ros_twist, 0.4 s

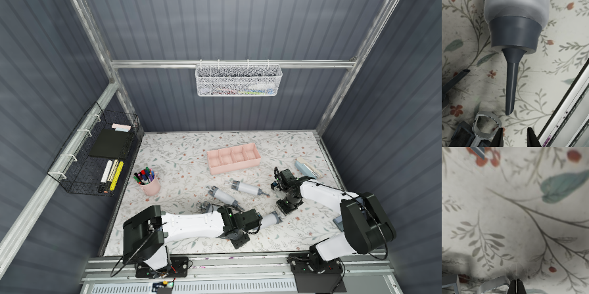R 218 -234 21, 2 -2 -100, 48 -88 3, 2. L 99 -4 68, 12 -23 -96, -88 -47 0, 20. Camera -127 74 900, 64 -1 -77, -2 -100 0

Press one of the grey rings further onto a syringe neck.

right_twist: {linear: {x: -0.001, y: 0.002, z: 0.007}, angular: {x: 0.00, y: 0.00, z: 0.00}}
right_gripper: {position: 0.002}
left_twist: {linear: {x: 0.003, y: 0.000, z: 0.000}, angular: {x: -0.01, y: 0.00, z: 0.00}}
left_gripper: {position: 0.021}
